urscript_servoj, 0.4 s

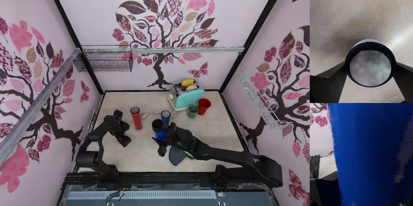R joints 60 73 34 28 -3 0, 197 52 223, 45 87 -19, 89 -46 0, 51. L joints -2 91 53 -55 0 40, 245 297 45, -3 0 -100, -67 -74 2, 59. Camera -113 51 881, 63 0 -77, -1 -100 -1
servoj([1.0466, 1.2808, 0.6000, 0.4893, -0.0474, -0.0077]) # right
rq_move(103) # right
servoj([-0.0352, 1.5798, 0.9311, -0.9537, 0.0052, 0.7017]) # left
rq_move(81) # left

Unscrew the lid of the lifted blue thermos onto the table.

rq_move(126) # right
servoj([-0.0379, 1.6626, 0.9814, -0.9218, 0.0045, 0.7020]) # left
rq_move(124) # left
